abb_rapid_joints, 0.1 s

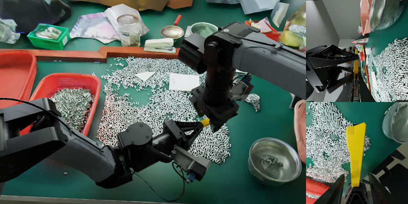R joints 44 122 116 -85 0 100, 290 -119 146, -1 -1 -100, -83 -56 2, 55. L joints -63 125 58 66 -6 90, 274 -91 139, 55 -83 -1, 0 2 -100, 10. Camera -116 -3 687, 65 4 -76, 5 -100 -1
T_ROB_R: MoveAbsJ [43.9,121.7,115.6,-85.0,-0.4,99.9], vmax, fine, tool0;
T_ROB_R: g_MoveTo 54.9;
T_ROB_L: MoveAbsJ [-62.8,124.7,57.7,66.4,-6.2,90.4], vmax, fine, tool0;
T_ROB_L: g_MoveTo 10.2;

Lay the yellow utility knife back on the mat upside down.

T_ROB_R: g_MoveTo 33.1;
T_ROB_L: g_MoveTo 0.0;
